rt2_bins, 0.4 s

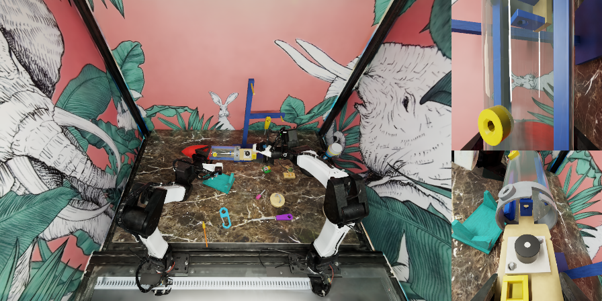R 426 -80 187, 27 84 -47, 92 -9 37, 56. L 440 133 180, 85 -51 -9, -14 -7 -99, 71. Camera -106 52 886, 62 0 -78, 0 -100 0

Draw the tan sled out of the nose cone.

0 126 119 127 128 130 129 215 128 128 128 128 128 128 172
